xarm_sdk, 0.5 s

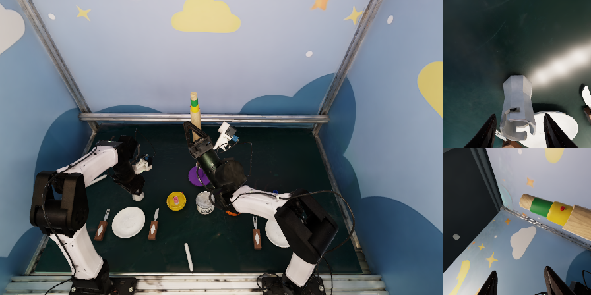R 352 29 400, 66 52 54, 58 10 -81, 51. L 334 271 69, -1 0 -100, -55 -83 1, 55. Camera -125 -53 885, 64 -2 -77, -1 -100 2
right.set_servo_cartesian([351.6, 28.7, 400.5, -56.3, -13.9, -60.8])
right.set_gripper_position(437)
left.set_servo_cartesian([334.3, 270.7, 68.5, 179.6, 0.5, -33.6])
left.set_gripper_position(474)

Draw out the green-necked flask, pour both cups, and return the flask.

right.set_servo_cartesian([366.9, 15.3, 397.7, -56.4, -38.9, -66.8])
right.set_gripper_position(430)
left.set_servo_cartesian([332.7, 270.9, 109.5, 179.5, 0.7, -33.6])
left.set_gripper_position(480)
